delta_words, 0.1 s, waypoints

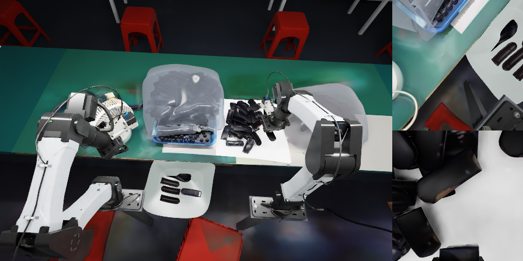R 322 769 451, -1 99 12, 98 -1 22, 27. L -236 631 304, 32 91 25, 62 0 -79, 41. Camera 842, 2 87 50, 100 -2 0

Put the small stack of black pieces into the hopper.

R left 24 up 18 near 11 tipaway 4 ccw 2 tipleft 2 close 6 L away 1 tipaway 0 open 1
